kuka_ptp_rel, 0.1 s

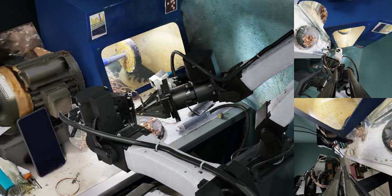R joints 38 64 18 25 -19 79, 234 39 155, 51 80 -32, -11 -31 -94, 4. L joints 5 33 20 -7 57 -87, 218 87 221, 59 -79 -18, 29 0 96, 23. Camera -409 531 807, 62 -50 -60, -62 -78 0

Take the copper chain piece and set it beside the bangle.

R: PTP_REL {A1 0.10, A2 0.06, A3 0.03, A4 0.06, A5 0.19, A6 0.11}
R: GRIP(0.0)
L: PTP_REL {A1 -0.74, A2 1.28, A3 -0.99, A4 3.28, A5 -0.07, A6 -1.24}
L: GRIP(23.2)
